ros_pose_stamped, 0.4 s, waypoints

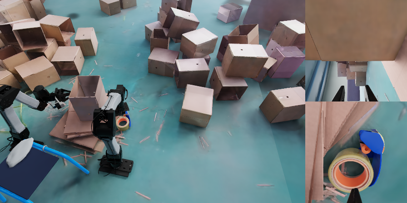R 294 -259 117, 13 6 -99, 57 -82 2, 0. L 358 131 172, 44 -90 0, 0 0 -100, 28. Camera -362 -605 1079, 64 13 -76, 20 -98 1
right_pose: {position: {x: 0.2938, y: -0.2590, z: 0.1165}, orientation: {x: -0.952, y: -0.298, z: -0.074, w: 0.010}}
right_gripper: {position: 0.0000}
left_pose: {position: {x: 0.3580, y: 0.1306, z: 0.1717}, orientation: {x: -0.159, y: 0.690, z: -0.688, w: 0.160}}
left_gripper: {position: 0.0283}

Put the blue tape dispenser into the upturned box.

right_pose: {position: {x: 0.2774, y: -0.2598, z: 0.1087}, orientation: {x: -0.969, y: -0.245, z: 0.004, w: 0.001}}
left_pose: {position: {x: 0.3579, y: 0.1306, z: 0.1718}, orientation: {x: -0.158, y: 0.690, z: -0.688, w: 0.160}}
left_gripper: {position: 0.0284}
